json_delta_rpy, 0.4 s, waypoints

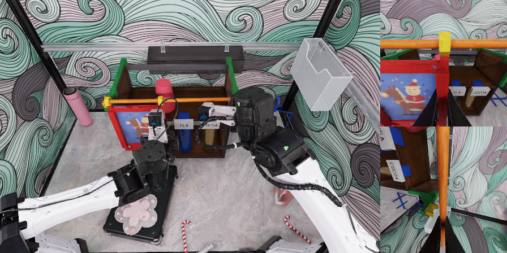R 329 -187 460, 96 -1 -29, 29 1 96, 9. L 321 32 375, 100 -1 -1, -1 -100 1, 17. Camera -127 -54 880, 65 0 -76, -1 -100 -1

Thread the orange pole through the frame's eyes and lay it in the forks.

{"right": {"position": {"x": 9.6, "y": 31.2, "z": -0.1}, "rotation": {"roll": 0.7, "pitch": -0.3, "yaw": -0.4}, "grip": 0.00}, "left": {"position": {"x": 9.0, "y": -0.3, "z": 1.0}, "rotation": {"roll": 0.1, "pitch": 0.1, "yaw": -0.4}, "grip": 0.00}}
